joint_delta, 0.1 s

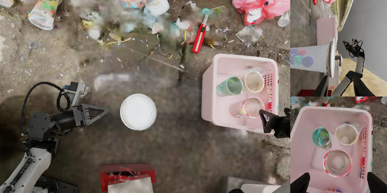R joints -28 137 157 -81 -32 -43, 509 -401 242, 61 27 -75, 40 -92 0, 93. L joints 10 83 21 60 66 -90, 323 132 183, 56 -83 -1, 3 1 100, 41. Camera 279 99 856, 20 -11 -98, 32 -93 17

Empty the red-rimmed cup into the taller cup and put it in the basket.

R496487485493486497501 L500500500500500500501
